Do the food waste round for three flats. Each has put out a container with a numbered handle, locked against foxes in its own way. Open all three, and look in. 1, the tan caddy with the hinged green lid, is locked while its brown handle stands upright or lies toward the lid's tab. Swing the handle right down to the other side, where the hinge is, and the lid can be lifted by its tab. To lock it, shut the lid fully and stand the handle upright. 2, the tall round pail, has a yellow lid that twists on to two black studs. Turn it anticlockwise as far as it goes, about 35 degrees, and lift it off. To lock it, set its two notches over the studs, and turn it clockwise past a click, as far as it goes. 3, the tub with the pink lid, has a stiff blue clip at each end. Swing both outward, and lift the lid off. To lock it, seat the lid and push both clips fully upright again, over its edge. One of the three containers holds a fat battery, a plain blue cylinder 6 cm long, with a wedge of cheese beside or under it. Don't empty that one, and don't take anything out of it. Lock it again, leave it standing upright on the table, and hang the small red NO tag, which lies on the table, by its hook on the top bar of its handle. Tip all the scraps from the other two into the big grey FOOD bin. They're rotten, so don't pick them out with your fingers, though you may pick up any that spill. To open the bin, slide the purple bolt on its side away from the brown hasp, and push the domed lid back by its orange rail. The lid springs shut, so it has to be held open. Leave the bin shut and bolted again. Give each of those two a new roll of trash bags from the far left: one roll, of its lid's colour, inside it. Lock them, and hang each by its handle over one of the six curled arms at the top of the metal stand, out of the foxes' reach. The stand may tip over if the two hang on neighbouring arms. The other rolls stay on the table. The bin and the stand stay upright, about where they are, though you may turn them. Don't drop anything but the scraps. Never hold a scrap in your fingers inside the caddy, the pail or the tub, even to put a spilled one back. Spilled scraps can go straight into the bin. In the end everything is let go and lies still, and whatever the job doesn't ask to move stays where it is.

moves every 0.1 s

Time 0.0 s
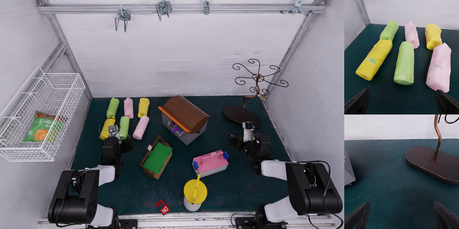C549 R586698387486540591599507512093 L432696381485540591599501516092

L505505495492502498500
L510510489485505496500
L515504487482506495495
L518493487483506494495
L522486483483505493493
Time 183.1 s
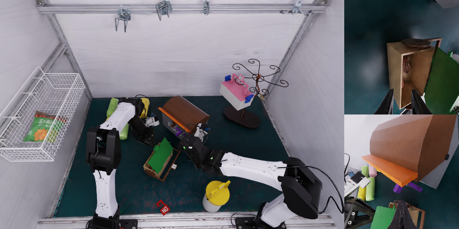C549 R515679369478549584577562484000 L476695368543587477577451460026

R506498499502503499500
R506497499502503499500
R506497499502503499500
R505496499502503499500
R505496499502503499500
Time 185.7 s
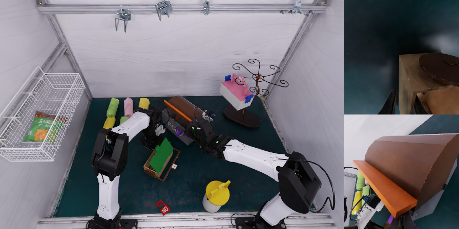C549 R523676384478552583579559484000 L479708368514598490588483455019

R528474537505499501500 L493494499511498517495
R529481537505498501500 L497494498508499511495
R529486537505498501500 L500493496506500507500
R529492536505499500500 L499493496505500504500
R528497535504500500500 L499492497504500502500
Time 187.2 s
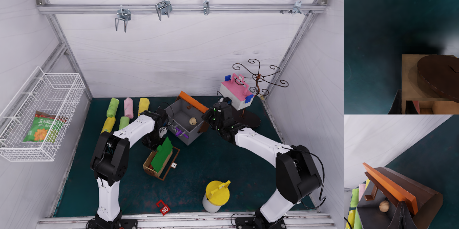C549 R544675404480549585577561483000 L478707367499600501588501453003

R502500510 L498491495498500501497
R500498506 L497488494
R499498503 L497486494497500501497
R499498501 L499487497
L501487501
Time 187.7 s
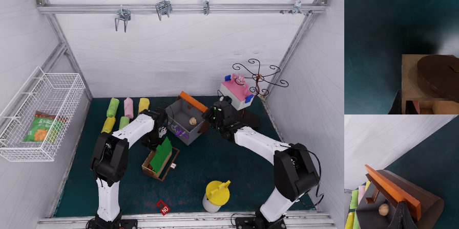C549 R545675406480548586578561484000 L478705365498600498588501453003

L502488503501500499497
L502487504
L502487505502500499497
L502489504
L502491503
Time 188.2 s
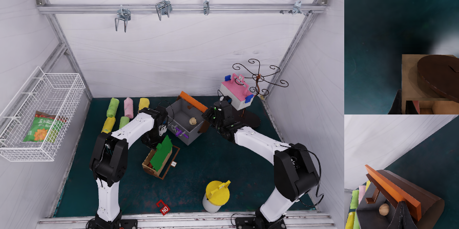C549 R544675406480547586577561484000 L478702366499600500588501453003

L501493501
L501493502
L501493502
L501493502
L501495502
L500497500
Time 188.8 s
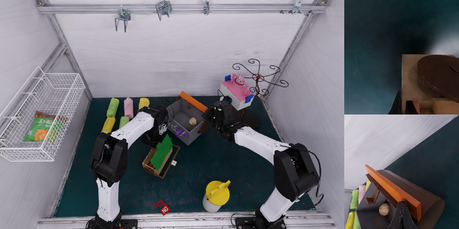C549 R544675406480547586577561484000 L478701367499600500588501453003

hold
hold
hold
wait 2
L500477493500500495497
L499454486499501491497
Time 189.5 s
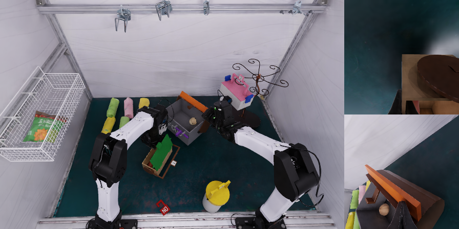C549 R544675406480547586577561484000 L478698366500600500588500453003

L505435495506502486497
L511428507512503483497
L515436520516505483497
L518447529517506484497
L523458538518507485497
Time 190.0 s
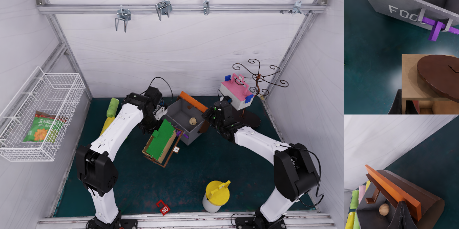C549 R544675406480547586577561484000 L483670370519596520586494449003

L526461544520506486497
L531463552523506486497
L535466560525506485497
L539470565526506485497
L543472568526506485497
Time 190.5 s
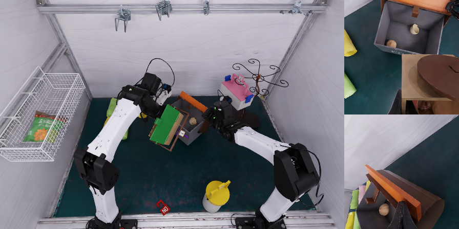C549 R544675406480547586577561484000 L491654384533584542582496443003

L545469569528506484497
L546465569530506483497
L548462566531506481497
L550459564532506480497
L540466551526505484497
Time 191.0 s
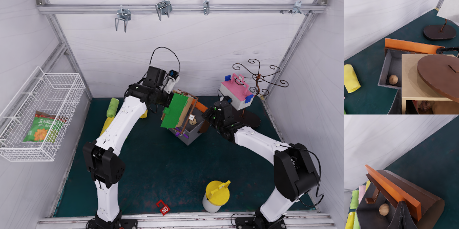C549 R544675406480547586577561484000 L502646401546565560579500439003

L538467549525505483497
L537467549525504482497
L535468546524503482497
L535472549523503482497
L535474550523502482497
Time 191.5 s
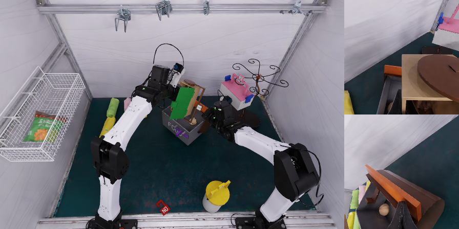C549 R544675406480547586577561484000 L511641413555548568578501437003

L534467551525502480497
L533461550528502479497
L527458541530502477497
L522455532533502476497
L513458518532503476497
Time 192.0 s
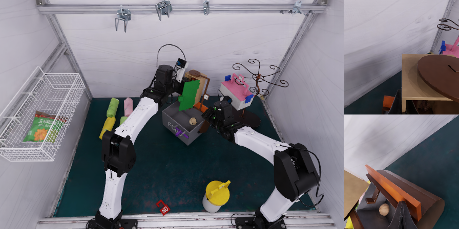C549 R544675406480547586577561484000 L519638426561524576578501437003

L506465507531503478497
L499466497530502478497
L493454490532502477497
L489442484534501476497
R498497500 L487445482533501476497
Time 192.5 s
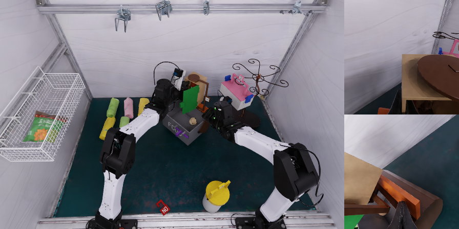C549 R545676406480549585578561483000 L520642425564501577577499436003

R498497500 L484447479534501476497
R498497500 L482450476533501477497
R498497500 L480455475532501478497
R498497500 L478460475530500479497
R498497500 L478464478528500480497
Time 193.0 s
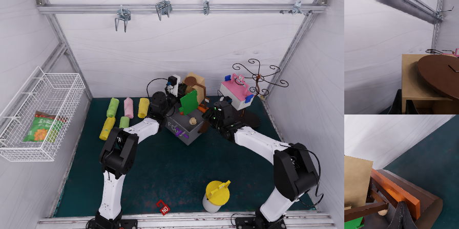C549 R545676406480549585578561483000 L517639420563474573576499435003

R499497500 L479472481525499482497
R499497500 L482480486520499486497
R500497501 L485493492514499490497
R500497501 L488503497509499493497
R500497501 L489509500506499495497
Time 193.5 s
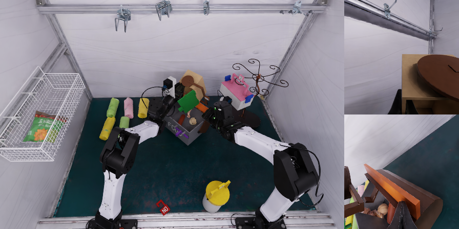C549 R545676406480549585578561483000 L515633416560459568575501434003

R499497500 L490512502505498496497
R499498500 L491513502504498496497
R500498500 L491513502504498496497
R501498500 L491510502505498496497
L490507501505498496497
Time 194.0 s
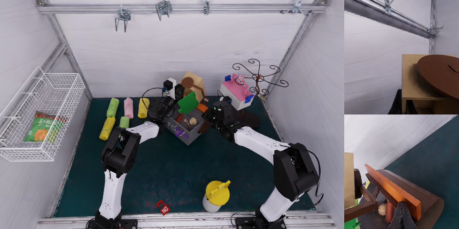C549 R544676406480548585578561484000 L515636417560460569575500434003

L490505500506498496497
L490503500506498495497
L490503500506498495497
L490503500506498496497
L491502500505498496497
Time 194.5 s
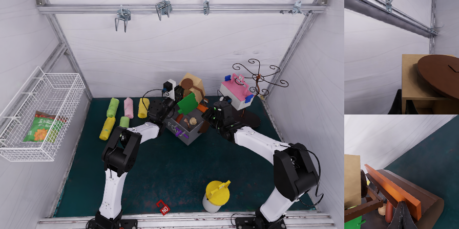C549 R544676406480548585578561484000 L514639417560460569576500435003

L492497498506499496497
L494488495507499496497
L496484493507500496497
L497485494506500497497
L498490496504500498497
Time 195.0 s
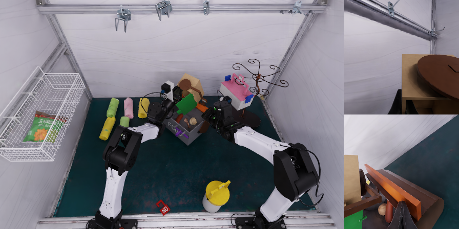C549 R544676406480548585578561484000 L513639417558456568576500435003

L499494498
L500498499
hold
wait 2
L505508507492500506497
L509514513485500511497
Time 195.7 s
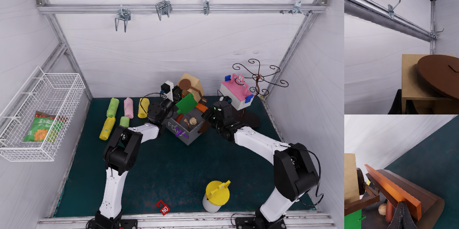C549 R544675406480548585577561484000 L513639418558457569576500435003

L513516516480500515497
L514508515479500518497
L513497511479501519497
L514500509478501520497
L514503506478502520497
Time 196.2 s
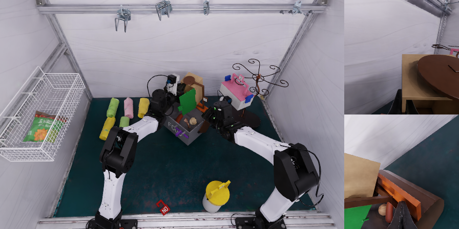C549 R545675406480548586578561484000 L516643425562486577578497437003

L513504503478503520497
L510505500479503519497
L509507497479503519497
R501504501 L508510494479503518497
R501503501 L509513493480503518497
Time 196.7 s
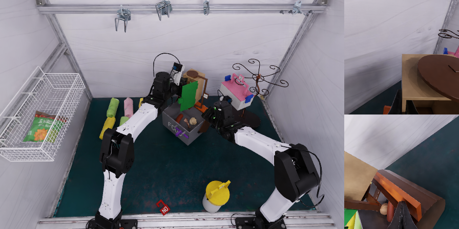C549 R544674406479547586577562485000 L517640428562512578578499438003

R501504501 L507524489479504518497
R501503501 L504536485477504519497
R501503501 L495536473477504518497
R501503501 L488527462479504517497
R501503501 L487515459484504514497
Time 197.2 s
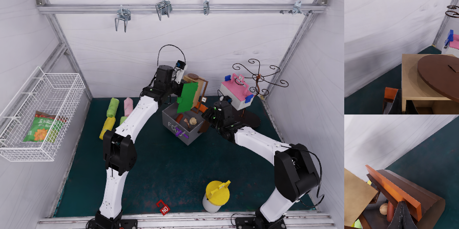C549 R544674406479547586577562485000 L516644424557539572579499438003

R501503501 L480512451482503514497
R501503501 L476509448482502512497
R501503501 L476512448481502511497
R501503501 L471515455480499509497
R501503501 L468515461480496506497
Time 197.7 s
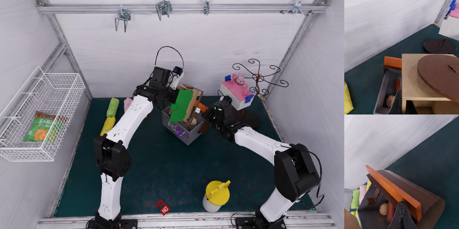C549 R544674406480547586577562485000 L508649411550559563580497440003

R500503501 L471511470483496504497
R500502500 L468511469482494504497
L468510466482493503497
L472506465484494502497
L471505460483494502497
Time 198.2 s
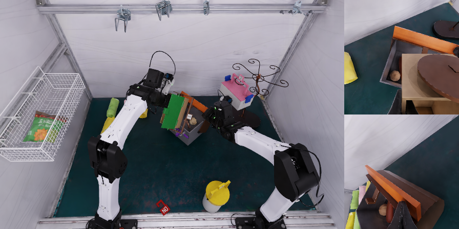C549 R545675406480547586577561484000 L496656404539574555586492450003

L470506458483494502497
L473508460483494501497
R493498491499501499500 L473513456482493502497
R488494482498503499500 L474514454481493501497
R486492478497504499500 L476513455482493501497
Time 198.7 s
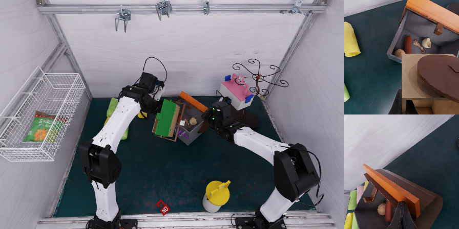C549 R544675405483549586578560481000 L486661393531584544591487461003

R482485476499503500500 L477514453481493501497
R479484474500502501500 L478515451481492501497
R480486476 L481516453482492501497
R479489475501500502500 L483520452482491501497
R478491475501500503500 L484522453482490501497
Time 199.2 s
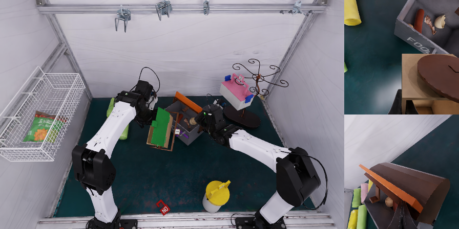C549 R536672398485548586578560480000 L479668383525591534595484473003

R481492476501500503500 L486521456483491501497
R482496476 L489524457483491502497
R485497477 L491527457483490503497
R485498477502501502500 L493532455482490504497
R492497482502501502500 L496521465486493502497
